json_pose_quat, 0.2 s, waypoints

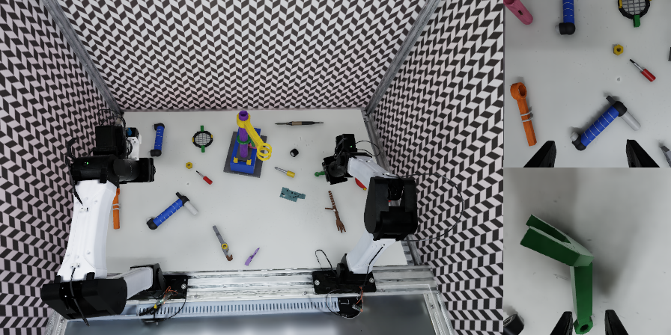R 393 -312 33, 34 5 -94, -92 -21 -34, 28. L 297 320 248, 47 0 -88, 0 -100 0, 59. Camera -92 19 943, 49 -3 -87, -3 -100 2
{"right": {"position": [0.393, -0.312, 0.033], "rotation": [0.128, -0.769, 0.615, -0.118], "gripper": 0.028}, "left": {"position": [0.297, 0.320, 0.248], "rotation": [0.000, 0.970, 0.003, 0.241], "gripper": 0.059}}

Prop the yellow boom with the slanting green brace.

{"right": {"position": [0.399, -0.309, 0.029], "rotation": [0.133, -0.771, 0.610, -0.123]}}
